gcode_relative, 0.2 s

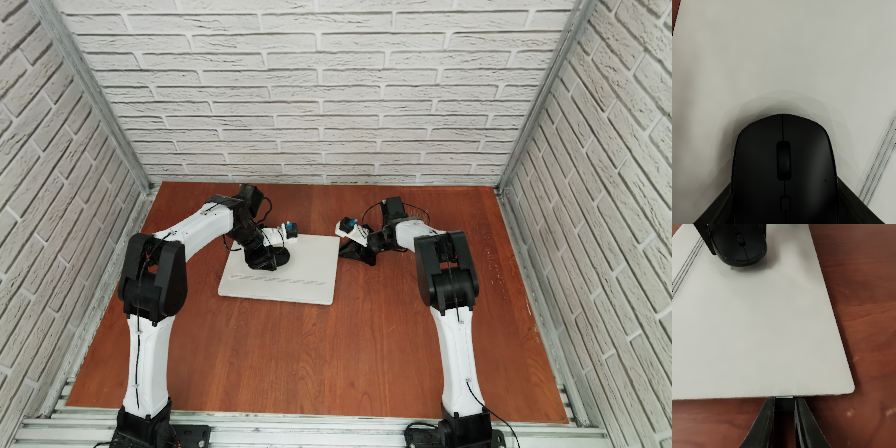R 480 -74 13, 10 83 -55, 99 -11 1, 13. L 443 126 33, 9 -31 -95, -97 -26 0, 58. Camera -133 -76 900, 63 2 -78, 2 -100 -2

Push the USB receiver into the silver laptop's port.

T1 G91 G1 X5.3 Y-9.6 Z-8.7 A-1.0 B0.3 C0.0 S0.0
T2 G91 G1 X0.0 Y0.2 Z4.7 A0.0 B0.0 C0.0 S47.1
